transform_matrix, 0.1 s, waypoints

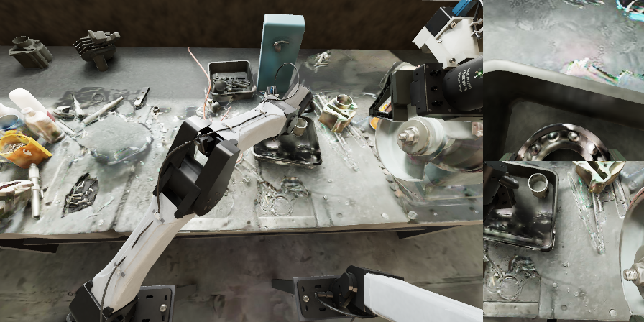R 279 -288 303, 46 1 -89, -1 -100 -1, 92. L 493 -127 13, 62 3 -78, 6 -100 1, 59. Camera 51 4 538, 50 -5 -86, -5 -100 3
right matrix: 0.890 -0.010 0.457 0.279 -0.014 -1.000 0.006 -0.288 0.457 -0.012 -0.890 0.303; gripper: 0.092
left matrix: 0.783 0.061 0.619 0.493 0.057 -0.998 0.026 -0.127 0.620 0.015 -0.785 0.013; gripper: 0.059

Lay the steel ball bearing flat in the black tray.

right matrix: 0.889 -0.010 0.457 0.279 -0.014 -1.000 0.006 -0.288 0.457 -0.012 -0.889 0.303; gripper: 0.082
left matrix: 0.781 0.058 0.622 0.494 0.055 -0.998 0.023 -0.128 0.622 0.016 -0.783 0.014; gripper: 0.072
